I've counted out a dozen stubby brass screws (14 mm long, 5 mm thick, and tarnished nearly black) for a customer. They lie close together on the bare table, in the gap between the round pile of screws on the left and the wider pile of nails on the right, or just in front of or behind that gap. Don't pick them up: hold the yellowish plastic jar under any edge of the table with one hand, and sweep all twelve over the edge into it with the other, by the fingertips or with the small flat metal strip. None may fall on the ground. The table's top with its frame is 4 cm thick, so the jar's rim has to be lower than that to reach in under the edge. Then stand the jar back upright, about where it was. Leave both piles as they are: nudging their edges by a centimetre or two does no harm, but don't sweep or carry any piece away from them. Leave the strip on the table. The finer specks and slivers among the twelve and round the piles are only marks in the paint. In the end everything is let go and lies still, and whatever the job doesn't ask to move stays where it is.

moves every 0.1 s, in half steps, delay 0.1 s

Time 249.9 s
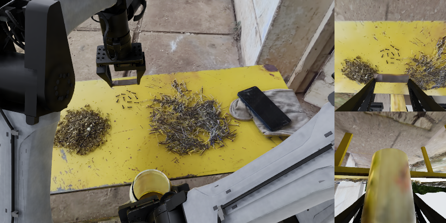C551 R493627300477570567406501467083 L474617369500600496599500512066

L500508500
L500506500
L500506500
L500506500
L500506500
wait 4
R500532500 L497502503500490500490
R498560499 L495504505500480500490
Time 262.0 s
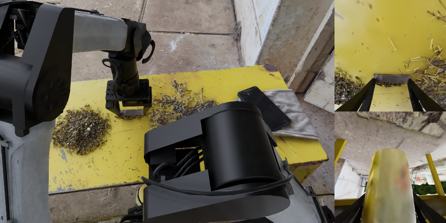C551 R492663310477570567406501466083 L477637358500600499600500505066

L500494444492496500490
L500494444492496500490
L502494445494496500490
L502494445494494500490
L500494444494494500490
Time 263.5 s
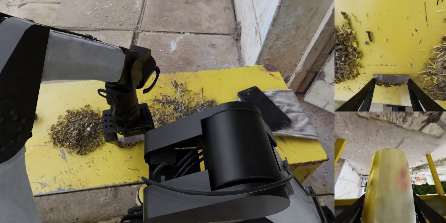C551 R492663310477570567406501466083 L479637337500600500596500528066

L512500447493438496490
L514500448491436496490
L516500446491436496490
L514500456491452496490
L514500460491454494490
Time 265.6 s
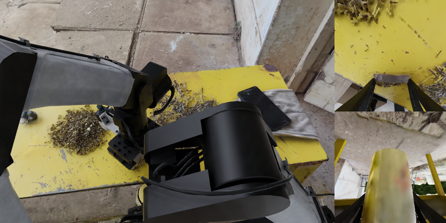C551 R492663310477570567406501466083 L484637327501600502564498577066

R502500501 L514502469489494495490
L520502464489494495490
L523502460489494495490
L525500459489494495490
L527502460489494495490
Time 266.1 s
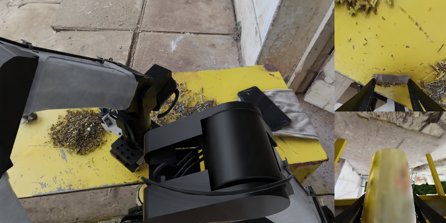C551 R492663310477571567406502466083 L487637325500600502564498577066

L527500460489492493490
L525500459489492493490
L525500461491492496490
L527500461491492496490
L526500463491492494490
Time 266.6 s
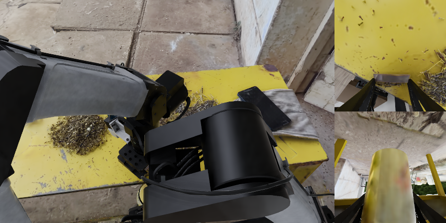C551 R492663310477571567406502466083 L491637321500600502565498576066

L524500465491492494490
R501500498 L526500465491492494490
R504500499 L526500465491494494490
R510500501 L528500466491500494490
R516500500 L527500468491508494490
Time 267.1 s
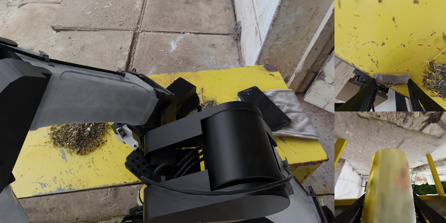C551 R493664310477571567406502466083 L495637317501600501565499576066

R520498501 L527500470489520493490
R520498503 L524500471491532494490
R520498503 L523500475491540496490
R518498503 L523500475491544496490
R518498503 L523500475491546496490
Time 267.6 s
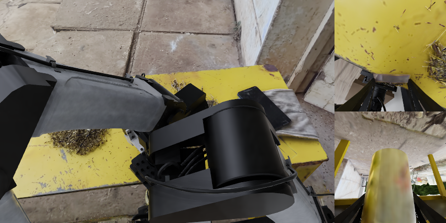C551 R499663311478571567406502467083 L498637314501600499578500562066

R518498503 L523500477491548494490
R516498502 L523498475489548493490
R516498502 L522498473491546496490
R514498502 L518494478491532496490
R514500502 L513490483493520496490
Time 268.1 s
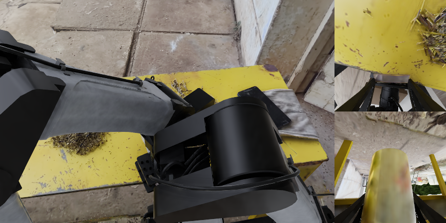C551 R504663312478570567406502467083 L501637311501600497592500539066

R506500500 L500460494493508496490
L491432502494504498490
R497502497 L485408509
L479394525502502499490
L467390531508502500490
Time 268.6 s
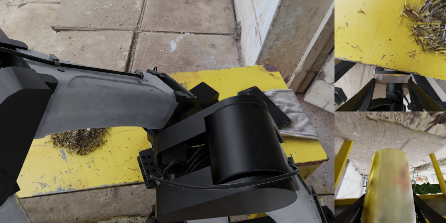C551 R505663312477570567406500467083 L502629312502600495594500534066

L460394533510502503490
L456398534513504505490
R502504499 L453398537514504508490
R502504499 L453398537514506508490
R502502499 L453398539516506508490
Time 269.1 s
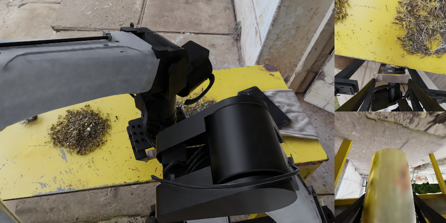C551 R504663312476570567406500466083 L497614320501600501595499532066

R502502499 L451396539517506506490
L451398537517506506490
L449394536517506506490
L450396534517506506490
L453400531516504508490
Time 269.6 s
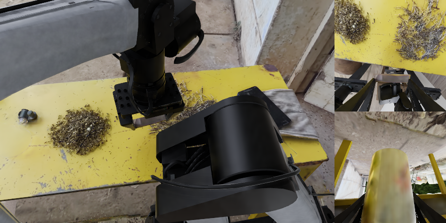C551 R504663312476570567406500466083 L491599330499599510596498528066

L460422519513504507490
L463434513511502507490
L464444511507502506490
L467444514509500504490
L471448515509500504490
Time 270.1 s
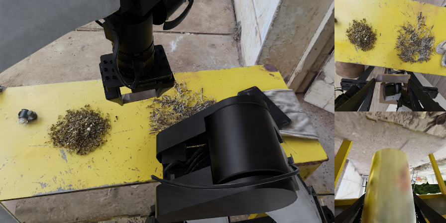C551 R504663312476570567406501466083 L487588334497599517597498526066

L474458512507500506490
L477464508505500505490
L477466508505500503490
L478466507505500503490
L477464508508498502490
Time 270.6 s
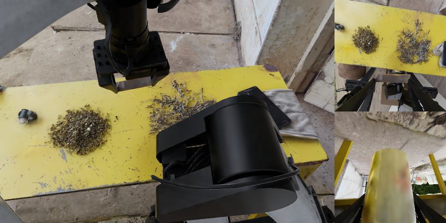C551 R505663312476570567406501466083 L485585336496598518597500524066

L479464509508498502490
L482470506506498502490
L484474504
L487478501
L487480501
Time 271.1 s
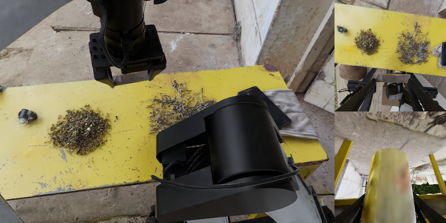C551 R505663312476570567406501466083 L484583337495598519597500523066

L487478501506496502490
L487478501506496502490
L489480501504496501490
L490486499
L494492498
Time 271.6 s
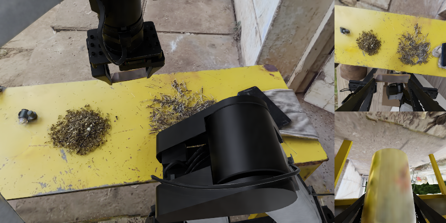C551 R505663312476570567406501466083 L483581338494598521597501524066

L497496497
hold
hold
hold
hold
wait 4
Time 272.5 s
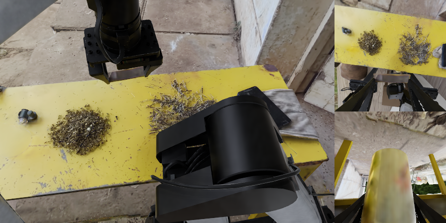C551 R505663312476570567406501466083 L483580337494598521597501525066

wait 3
R492500500 L496528514496502499490
R484500498 L491554527492502498490
R480500497 L490570530488502497490
R474500497 L495582536487504495490
R473500499 L502592542485508494490
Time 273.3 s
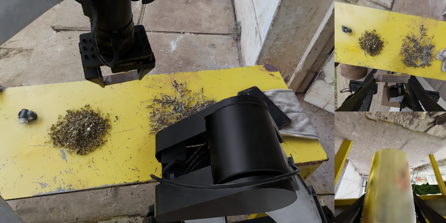C551 R502663312477571567406501466083 L479586340494598518596501528066

R478500498 L504592540483508494490
R478500498 L503596542483508494490
R476502496 L503596542484510492490
R476502496 L503592538485510494490
R474500495 L501596537483510494490
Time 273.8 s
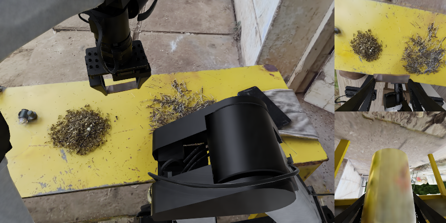C551 R498663312477571567406501466083 L477601348496599509596502527066

R475500493 L501598537483508494490
R477500494 L500594533484508492490
R485500496 L498596532483508494490
R492500498 L498598532481508493490
R497500497 L499594529483508494490
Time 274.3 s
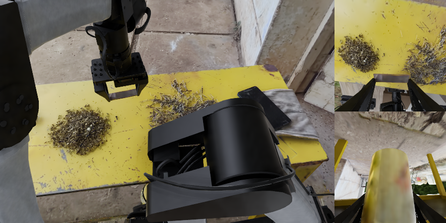C551 R495663311477571567406501466083 L474616355497600502597502526066

R495498497 L497584534487506493490
R494498498 L499568537494506492490
R492498498 L498556539498506493490
R492498498 L500548531499506496490
R494498498 L504548518497506495490
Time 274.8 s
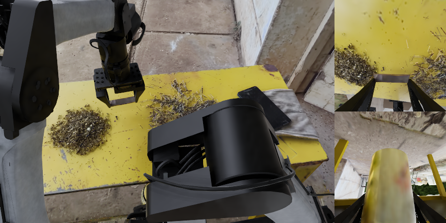C551 R495663311477571567406501466083 L472627361499600498597502525066

L506546508497506497490
L507546504495504497490
L507548498493504496490
L504550493492504498490
L503552490492504498490
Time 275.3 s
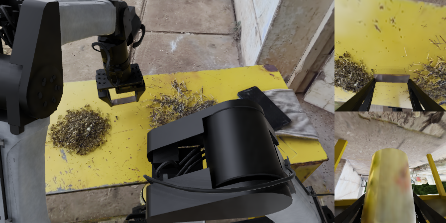C551 R494663311477571567406501466083 L472630364499600500597501524066

L503548488490504497490
L503546488490504497490
L503546488490504497490
L504542486490504497490
L502540486490504497490
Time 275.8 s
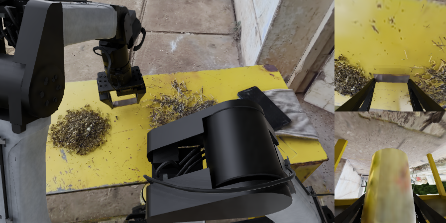C551 R494663311477570567406501466083 L472632364499600501597500524066

L502536486490502497490
L502536484490502497490
L502534484490502497490
L502534484488502497490
L501530488490502497490
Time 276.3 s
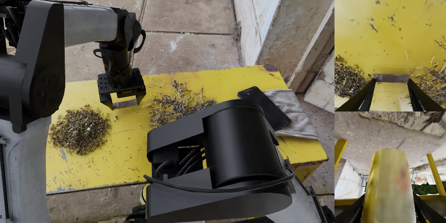C551 R494663311477570567406501466083 L473634363500600499597500524066

L502520492494502498490
L501506496
hold
hold
L501500496
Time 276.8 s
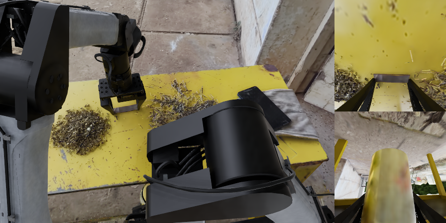C551 R494663311477570567406501466083 L472637362500600497597500523066

L502500492
L502498484
L503494474
L501494463
L501494455
L506494454
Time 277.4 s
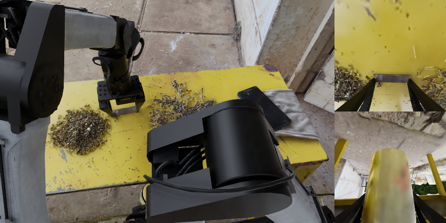C551 R494663311477570567406501466083 L472637359501600498597500523066

L510494455
L514494456
L515494456
L515494456
L515494456
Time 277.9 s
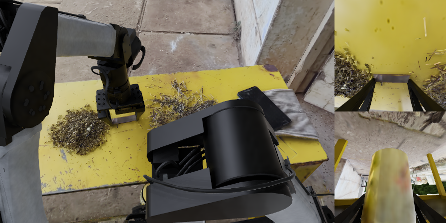C551 R494663311477570567406501466083 L473637352500600498598500522066

L514494454
L514494454
L514494454
L514494456
L514494456
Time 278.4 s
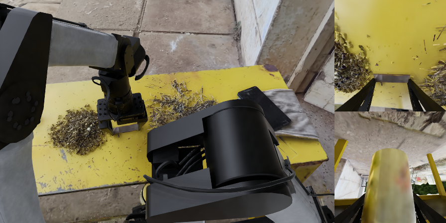C551 R494663311477570567406501466083 L475637344500600498598500521066

L514494456496496499490
L514494456496486499490
L514496456496476499490
L514498454496464499490
L514498454496454499490
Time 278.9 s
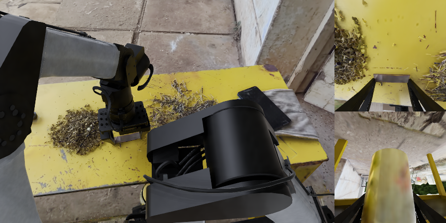C551 R494663311477570567406501466083 L476637338500600497596500528066

L516500455496448499490
L516500455496446499490
L520500454496444499490
L522500454496442499490
L517500465497456497490
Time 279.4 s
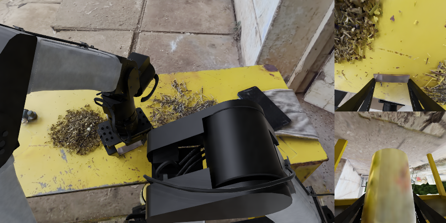C551 R494663311477570567406501466083 L479637331501600499584500554066

L516500469495458497490
L516500471495462497490
L519500468494464498490
L516500471494472498490
L515500473494476498490
